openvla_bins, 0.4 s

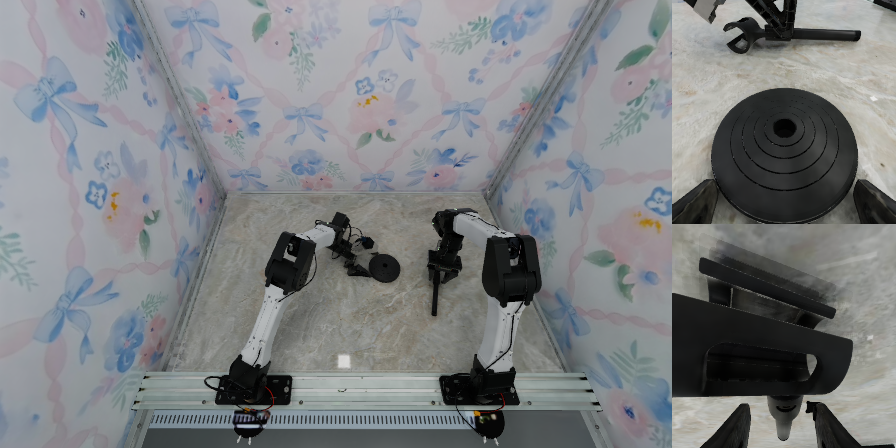R 343 185 946, -7 83 55, 97 20 -17, 45. L 130 143 1004, 86 49 15, -31 74 -59, 92. Camera 883, 0 -63 -78

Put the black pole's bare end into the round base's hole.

127 132 129 127 128 128 121 144 146 113 128 133 133 255
